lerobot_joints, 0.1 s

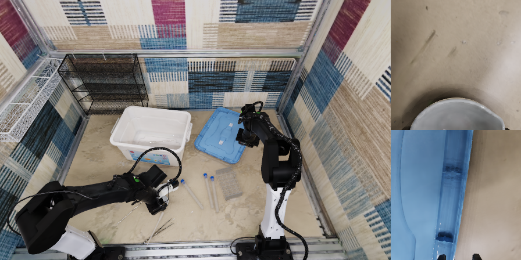R joints 1 119 95 -53 5 23, 450 -312 67, 21 -9 -97, -39 -92 0, 21. L joints -46 87 44 -31 3 14, 196 89 28, 13 -23 -96, -87 -49 0, 65. Camera -122 -53 886, 63 -2 -77, -3 -100 0
{"right_j1.pos": 0.5, "right_j2.pos": 119.1, "right_j3.pos": 94.7, "right_j4.pos": -52.5, "right_j5.pos": 5.4, "right_j6.pos": 23.0, "right_grip.pos": 23, "left_j1.pos": -45.6, "left_j2.pos": 87.3, "left_j3.pos": 44.0, "left_j4.pos": -30.7, "left_j5.pos": 2.8, "left_j6.pos": 14.5, "left_grip.pos": 69}

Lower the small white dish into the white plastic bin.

{"right_j1.pos": 0.5, "right_j2.pos": 119.1, "right_j3.pos": 94.7, "right_j4.pos": -52.5, "right_j5.pos": 5.4, "right_j6.pos": 23.0, "right_grip.pos": 24, "left_j1.pos": -44.6, "left_j2.pos": 85.2, "left_j3.pos": 47.6, "left_j4.pos": -37.7, "left_j5.pos": 3.0, "left_j6.pos": 14.9, "left_grip.pos": 61}
